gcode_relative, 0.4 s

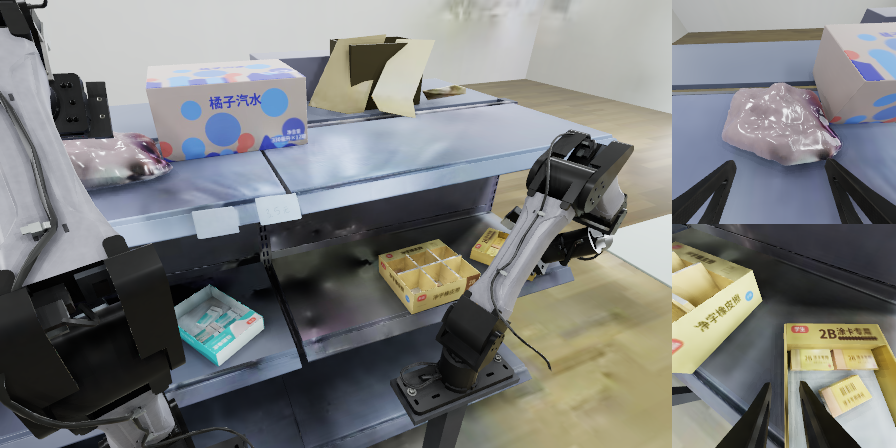R 217 -534 34, 68 38 -63, 51 -86 3, 31. L 271 268 433, 85 0 -52, -2 -100 -2, 92. Camera -312 118 583, 79 -32 -52, -37 -93 0

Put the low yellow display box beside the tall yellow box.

T1 G91 G1 X0.0 Y-0.2 Z-2.0 A0.0 B0.0 C0.0 S1.8
